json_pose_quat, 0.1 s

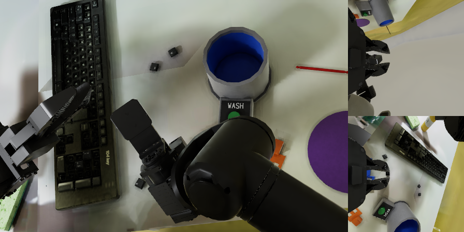R 320 -45 53, 43 22 -88, 46 -89 0, 20. L 376 35 272, 33 -83 45, -47 27 84, 32. Camera 117 -222 849, 31 18 -93, -9 -97 -22
{"right": {"position": [0.320, -0.045, 0.053], "rotation": [0.058, -0.941, -0.231, -0.242], "gripper": 0.020}, "left": {"position": [0.376, 0.035, 0.272], "rotation": [0.797, 0.525, 0.008, 0.300], "gripper": 0.032}}

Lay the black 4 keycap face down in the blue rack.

{"right": {"position": [0.320, -0.041, 0.038], "rotation": [0.058, -0.939, -0.237, -0.242], "gripper": 0.021}}
